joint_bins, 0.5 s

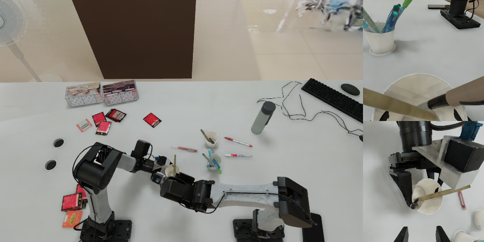R joints 78 88 60 -32 32 -1, 163 29 135, 60 31 -74, 78 -43 46, 32. L joints -23 110 39 12 70 57, 226 43 41, -20 -93 -30, -98 21 1, 63. Camera -128 7 976, 57 -1 -82, -1 -100 0

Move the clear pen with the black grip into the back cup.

121 138 118 154 123 116 86 128 128 128 128 128 128 163
